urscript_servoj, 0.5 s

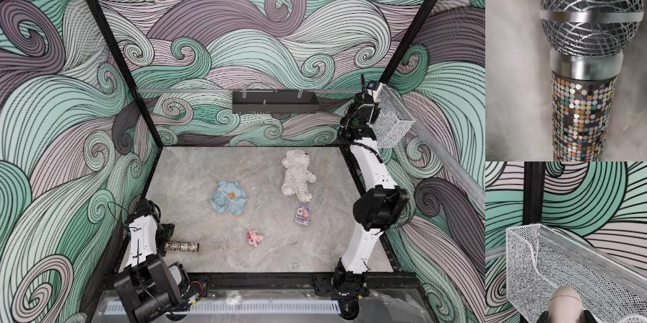R joints -3 115 119 -3 47 -10, 550 -449 441, 65 -76 2, -75 -64 16, 24. L joints 29 66 40 -65 0 -58, 135 378 58, -2 0 -100, 100 -5 -2, 75. Camera -120 74 881, 64 -1 -76, -1 -100 0
servoj([-0.0455, 2.0009, 2.0721, -0.0586, 0.8264, -0.1702]) # right
rq_move(192) # right
servoj([0.5093, 1.1503, 0.6906, -1.1298, -0.0056, -1.0133]) # left
rq_move(58) # left

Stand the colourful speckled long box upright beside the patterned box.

servoj([-0.1464, 2.2587, 2.4119, 0.0618, 0.7758, -0.3462]) # right
rq_move(208) # right
servoj([0.4883, 1.1855, 0.6084, -0.9925, 0.0026, -1.0269]) # left
rq_move(60) # left
